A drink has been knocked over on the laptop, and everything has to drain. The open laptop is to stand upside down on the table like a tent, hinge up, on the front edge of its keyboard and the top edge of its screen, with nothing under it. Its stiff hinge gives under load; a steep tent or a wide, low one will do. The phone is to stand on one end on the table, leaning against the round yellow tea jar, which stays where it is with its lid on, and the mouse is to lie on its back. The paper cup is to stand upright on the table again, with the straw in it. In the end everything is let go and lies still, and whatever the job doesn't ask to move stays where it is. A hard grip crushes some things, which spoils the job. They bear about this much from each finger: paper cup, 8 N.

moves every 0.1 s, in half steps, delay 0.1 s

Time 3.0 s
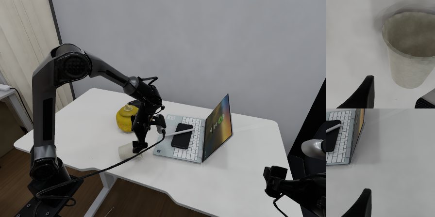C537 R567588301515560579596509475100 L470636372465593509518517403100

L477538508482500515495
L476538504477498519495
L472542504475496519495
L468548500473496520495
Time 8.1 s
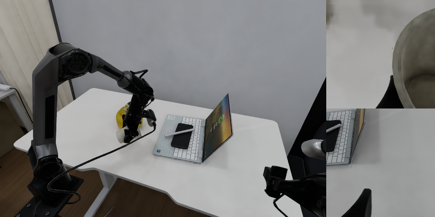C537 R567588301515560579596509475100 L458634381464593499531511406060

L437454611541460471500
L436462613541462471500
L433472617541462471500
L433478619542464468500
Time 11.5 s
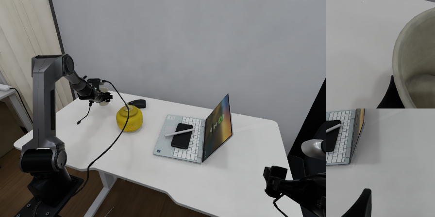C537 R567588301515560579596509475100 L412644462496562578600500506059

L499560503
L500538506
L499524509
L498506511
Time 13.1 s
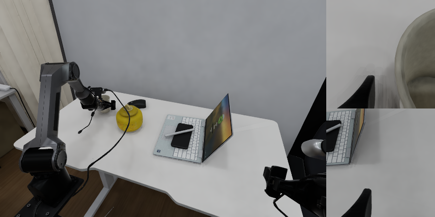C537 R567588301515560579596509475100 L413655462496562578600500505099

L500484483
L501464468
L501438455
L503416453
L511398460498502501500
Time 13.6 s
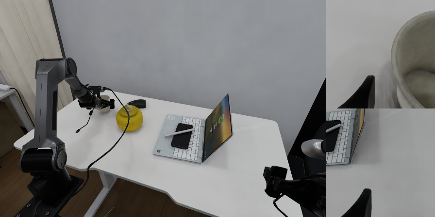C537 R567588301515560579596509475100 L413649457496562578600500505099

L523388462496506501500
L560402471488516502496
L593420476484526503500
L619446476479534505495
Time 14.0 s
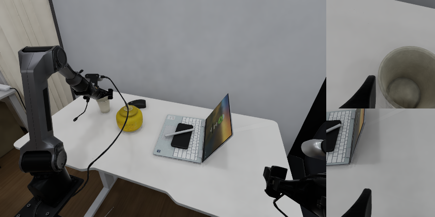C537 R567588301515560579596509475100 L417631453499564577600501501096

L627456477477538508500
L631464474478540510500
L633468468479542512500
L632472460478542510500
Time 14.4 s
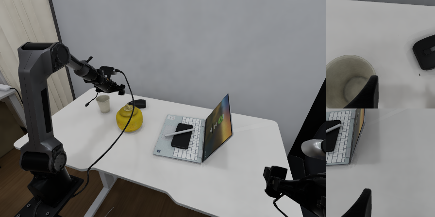C537 R567588301515560579596509475100 L437624450511573568598504480093

L630474455478540510500
L626478448481542511495
L626480443481542511495
L622484436481544513495
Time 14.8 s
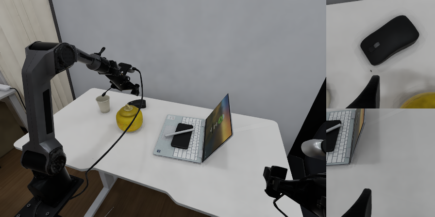C537 R567588301515560579596509475100 L458620444521581555590506457089

L620486431481544513500
L615494422479546514500
L613500416480546515500
L608504409480546515500
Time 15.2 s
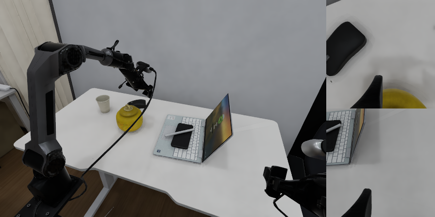C537 R567588301515560579596509475100 L477617434527587541576507435086

L604506404480546515500
L599512400481548517489
L595516397481548517489
L588528395483546517494
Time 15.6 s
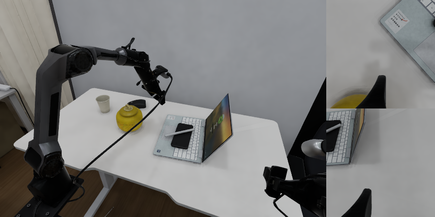C537 R567588301515560579596509475100 L494617420528593525555505417078

L584538394483546517500
L565556418488536513500
L547568439491526510500
L524550466493514505500
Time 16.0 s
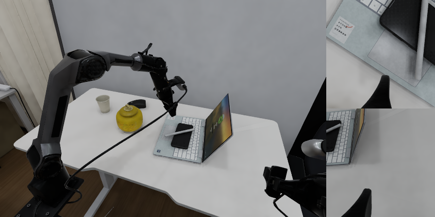C537 R567588301515560579596509475100 L507624405525596511534502406075

L511528483496506501500
L505512490
L502506493
L501506491
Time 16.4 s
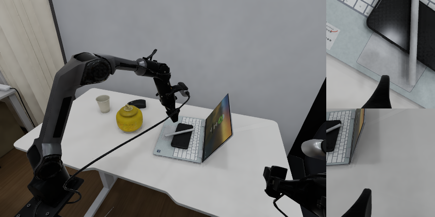C537 R567588301515560579596509475100 L509628403524597509530501405075

L501506491
L502506493
L502502495
L501502497
L501502497
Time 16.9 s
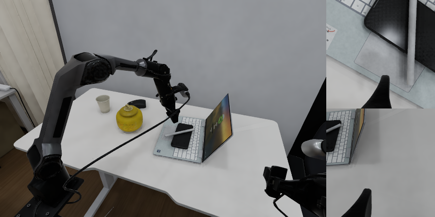C537 R567588301515560579596509475100 L509628402524597508530500405075

hold
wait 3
L495528498500502500484
L490558495500502500484
L485580495500504500476
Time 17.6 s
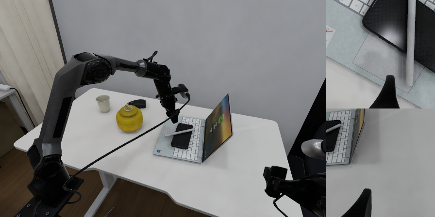C537 R567588301515560579596509475100 L509630402524597508529500404063

L483588495500504500483
L485568501500504500492
L494566506502502499486
L501568510502500499486
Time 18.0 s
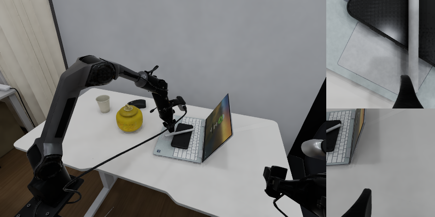C537 R567588301515560579596509475100 L507644399524597506526500404040

L501554510502498499493
L501542508
L503530508
L505524509
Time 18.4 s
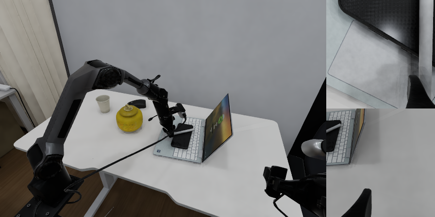C537 R567588301515560579596509475100 L507653400524597507526500404030

L505522509
L505510509
L505504509
L505504509501500497477
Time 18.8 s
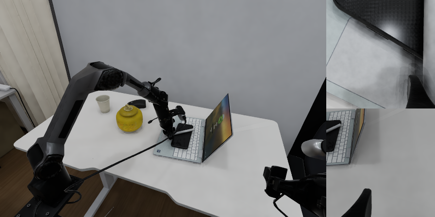C537 R567588301515560579596509475100 L507656400523597506526500404030

L505504509501500497477
L504502511501500497490
L502502512
L502502512
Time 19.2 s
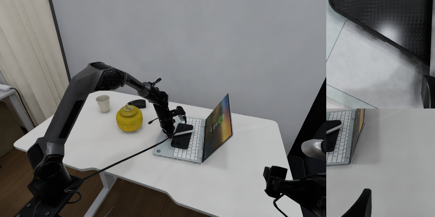C537 R567588301515560579596509475100 L508656399524597506526499403005

L501502510
L501496508
L499492504
L498478501
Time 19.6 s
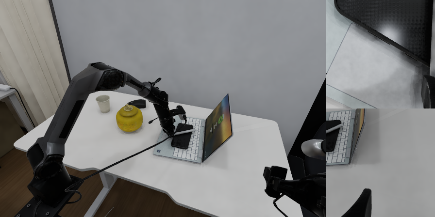C537 R567588301515560579596509475100 L508656400524597506526500403005

L496466499
L494454496
L494442496
L495450493
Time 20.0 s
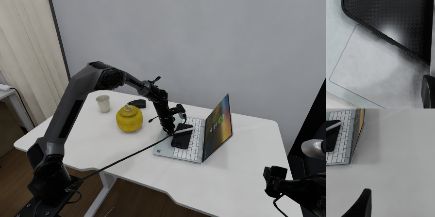C537 R567588301515560579596509475100 L508653401525597507527500404005

L494466494
L494478494
L494484494
L494484494
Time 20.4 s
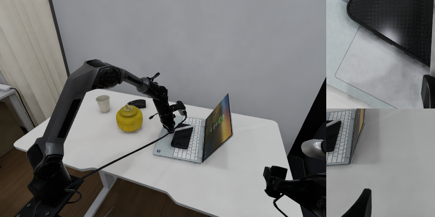C537 R567588301515560579596509475100 L508650401525596507527500404005

L494482494
L496486495
L499490496
L499496496
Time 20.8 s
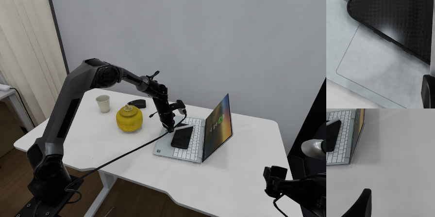C537 R567588301515560579596509475100 L507648401525597506527500404005

hold
hold
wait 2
L491478510505504502500
L482454521508508506500
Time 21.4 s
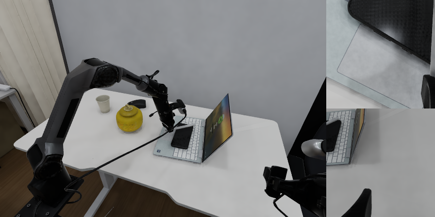C537 R567588301515560579596509475100 L507648401525597506526500404005

L460438548518516510500
L441432574527524516500
L424438592533528520500
L414446600534530524500
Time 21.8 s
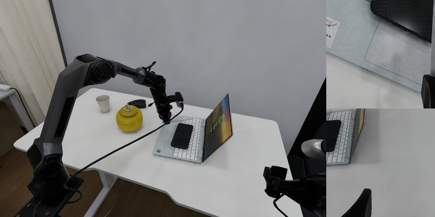C537 R567588301515560579596509475100 L502638407520597514517510402005

L408452600533530527500
L405456597531530529500
L404456591528528532500
L402456589529528534500
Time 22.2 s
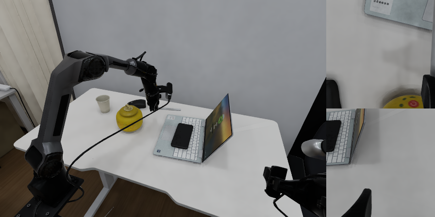C537 R567588301515560579596509475100 L487631424510596528498528404005

L397456587525526536500
L394456586526526538500
L390456581523524541500
L389456577523522541500
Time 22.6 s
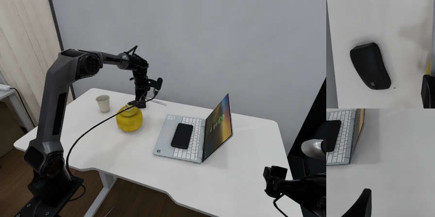C537 R567588301515560579596509475100 L471624437497591540477539411005

L388454573520522544500
L386454569518520545500
L383452566516520547500
L380452563515518548500
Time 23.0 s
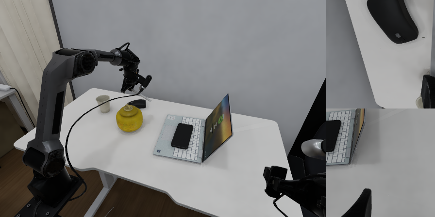C537 R567588301515560579596509475100 L453617449482584551457540419005

L378450557511518549500
L377450555510516552500
L375452550508516554500
L374454546506514555500
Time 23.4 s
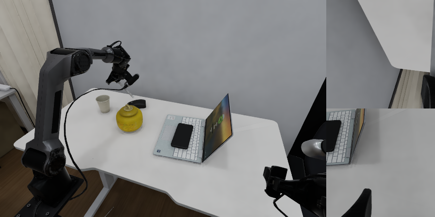C537 R567588301515560579596509475100 L434609458467574559440531427005

L371460543503514558500
L370468541500514561500
L394496537499512551500
L418526531496510542500
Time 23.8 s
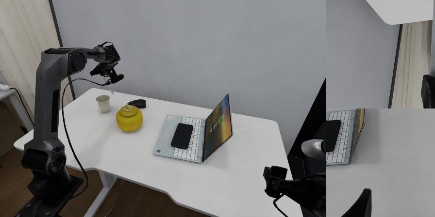C537 R567588301515560579596509475100 L414602464450560563428512432005

L455532518496508525500
L480530509496504512500
L495518504
L497514503
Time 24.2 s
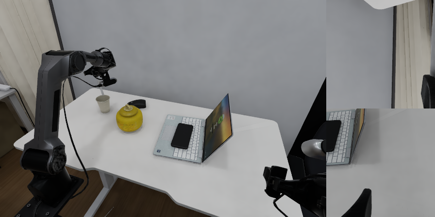C537 R567588301515560579596509475100 L406604467445553564425501434005

L499512503
L499512503
L499510503
L498508501
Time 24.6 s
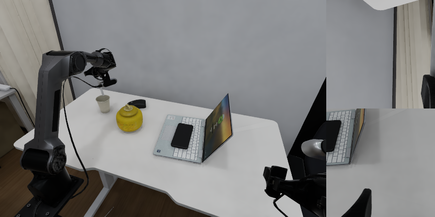C537 R567588301515560579596509475100 L406605467445553564424501434005

L498504501
hold
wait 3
L500524500
L500548500
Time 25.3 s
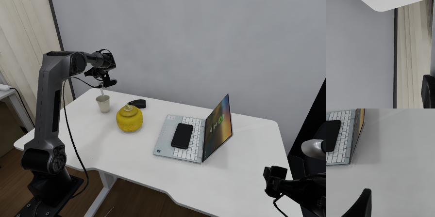C537 R566588301515560579596509475100 L406606468445553564424501435005

L500570500
L500582500
L500582500
L500578500
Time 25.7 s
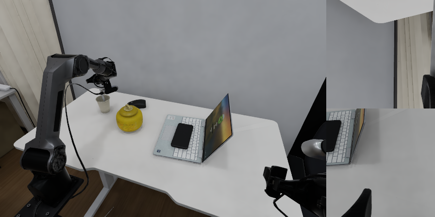C537 R566588301515560579596509475100 L406617467445554564424500435005

L498562501
L500548500
L500534500
L500528500
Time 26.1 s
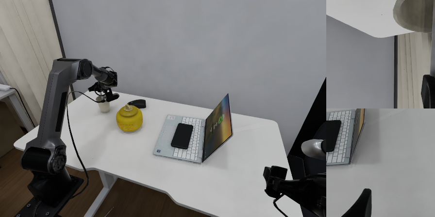C537 R566588301515560579596509475100 L406627467445554564424500435005

L500518500
L499510498
L499504498500500500531
L499502498500500500531
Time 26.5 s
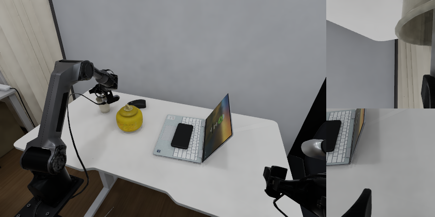C537 R566588301515560579596509475100 L406630467445553565424501435012

L499502498500500500517
hold
hold
hold
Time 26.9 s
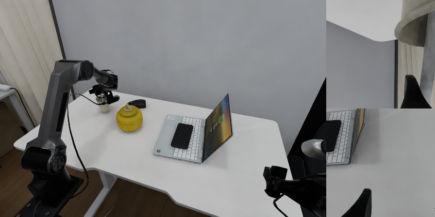C537 R566588301515560579596509475100 L406630467445553565424501435035

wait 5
L513482483
L529464467
L539456461497494486506
L546452463496488472506
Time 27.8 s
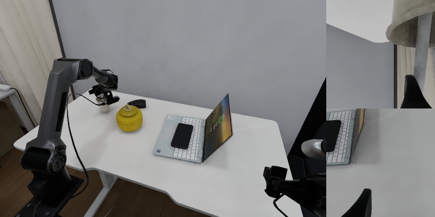C537 R566588301515560579596509475100 L408628464446554564424500435037

L547468471491480455510
L547482477487476445507
L551492489487474439509
L552496492486472435506
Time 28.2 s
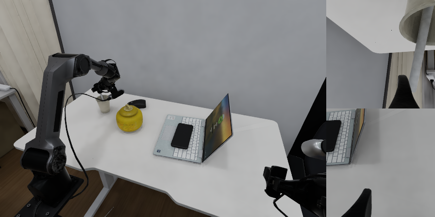C537 R566588301515560579596509475100 L415625460453569556433514427049

L547500496486472435508
L548506498485472433506
L550516497483474434508
L551520501483474434506
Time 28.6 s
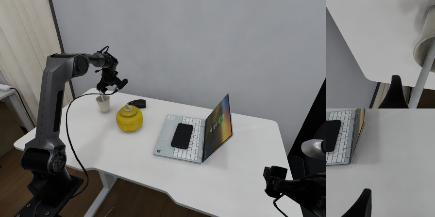C537 R566588301515560579596509475100 L421624460472585544454529416059

L554522502485474433508
L555520506484474431505
L556520508486474431508
L556518510486474431506
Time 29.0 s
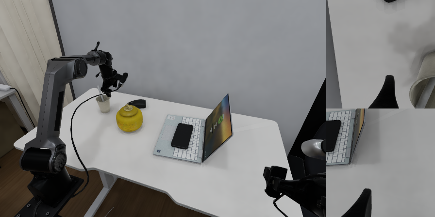C537 R566588301515560579596509475100 L428629460497594534480532408069

L557518512486474431508
L558516514486474431506
L556516514486474431516
L554516515487474433513
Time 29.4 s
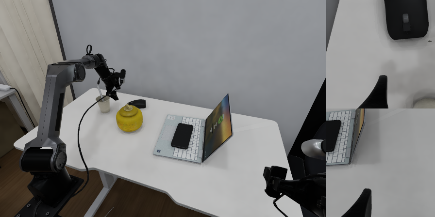C537 R566588301515560579596509475100 L435634461526592528507527404082

L548512515489478438506
L543508515492480446500
L532498512498488465500
L520490510502494480500
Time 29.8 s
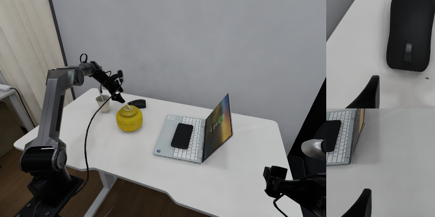C537 R566588301515560579596509475100 L441639463549583527528515405091

L515488505503500490500
L510492503502500493500
L510492503
L508492506
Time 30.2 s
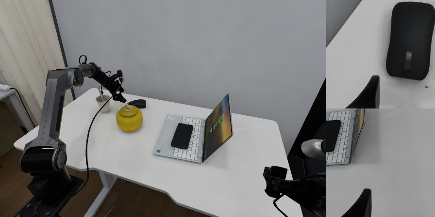C537 R566588301515560579596509475100 L442638463552581528530514405091

L506494504
L505496502
L501498504
L501498502
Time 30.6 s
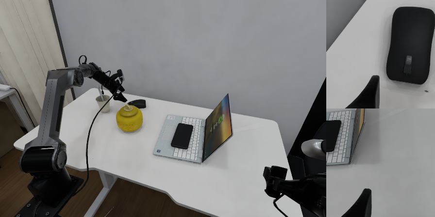C537 R566588301515560579596509475100 L443638463554579528530513406091

hold
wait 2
L505520509502502499500
L512542517506504498500
L519564523508506499500
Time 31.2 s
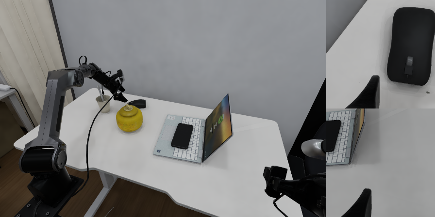C537 R566588301515560579596509475100 L443639464554579529530514406091

L526578527508506499500
L522554520506506500500
L529544517
L534538518
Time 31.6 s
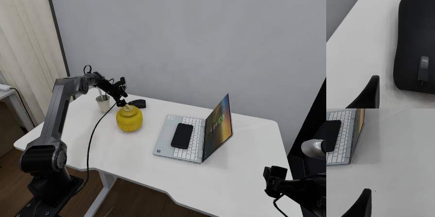C537 R566588301515560579596509475100 L445651467555578530527517405091

L532530519
L529526509
L521518505
L517514505
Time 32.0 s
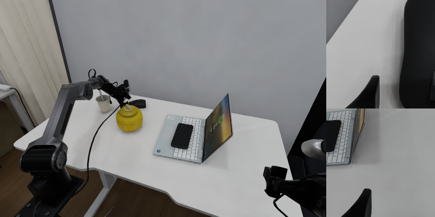C537 R566588301515560579596509475100 L449656470556577530527518405091

L512508504
L509506501
L508504497500500500494
L505504496498500501494
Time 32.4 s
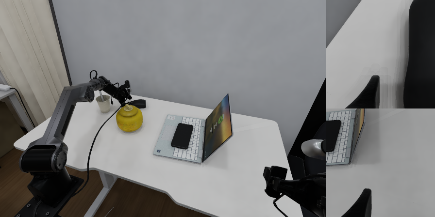C537 R566588301515560579596509475100 L450657471556576531528518406090

L505504496499502503488
L506500498501502502488
L504498499501500502488
L502500499500500500488
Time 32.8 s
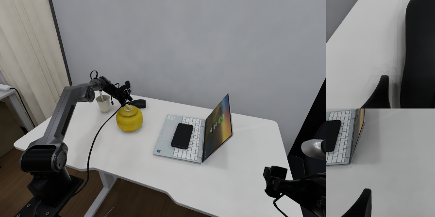C537 R566588301515560579596509475100 L451658470556577530527518405074

L499500498500500500488
L498498501500500500488
L498498501500500500488
L498498501500500500494
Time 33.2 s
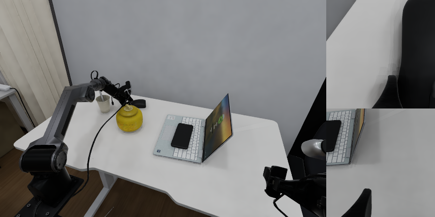C537 R566588301515560579596509475100 L451658470556577530527517405064

L498498501500500500494
L498492501500500500494
L496488501500500500504
L496474499
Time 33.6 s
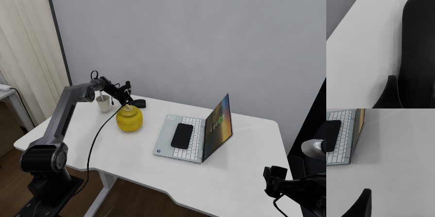C537 R566588301515560579596509475100 L451658470556577530527517405064

L493460498
L492448496
L492442496
L492460496
